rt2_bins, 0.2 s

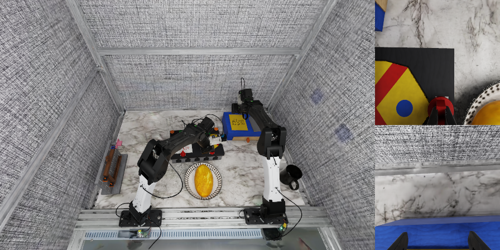R 619 -275 130, 64 -3 -77, -5 -100 0, 66. L 316 -66 114, 3 -50 -86, -100 -8 1, 8. Camera -133 81 889, 63 -1 -77, -1 -100 0

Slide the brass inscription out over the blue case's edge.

0 128 128 128 128 128 128 75 132 128 128 128 128 155 255
